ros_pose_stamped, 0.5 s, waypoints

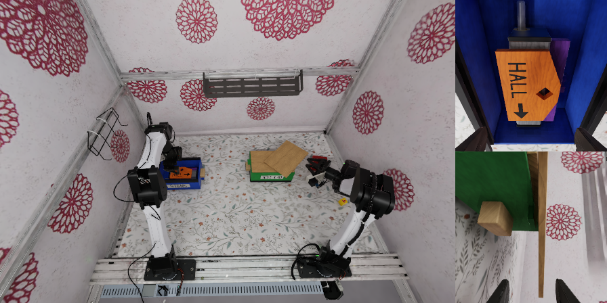R 447 -351 93, 71 69 -15, 13 8 99, 42. L 432 312 122, 1 -15 -99, 100 0 1, 81. Camera -115 52 888, 64 1 -77, -2 -100 -3
right_pose: {position: {x: 0.4469, y: -0.3511, z: 0.0926}, orientation: {x: 0.309, y: 0.692, z: 0.604, w: 0.245}}
right_gripper: {position: 0.0419}
left_pose: {position: {x: 0.4320, y: 0.3120, z: 0.1223}, orientation: {x: 0.706, y: 0.704, z: -0.051, w: 0.056}}
left_gripper: {position: 0.0805}

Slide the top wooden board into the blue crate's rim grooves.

right_pose: {position: {x: 0.4489, y: -0.3501, z: 0.1022}, orientation: {x: 0.300, y: 0.692, z: 0.605, w: 0.255}}
right_gripper: {position: 0.0421}
left_pose: {position: {x: 0.4319, y: 0.3111, z: 0.1256}, orientation: {x: 0.709, y: 0.701, z: -0.054, w: 0.058}}
left_gripper: {position: 0.0803}
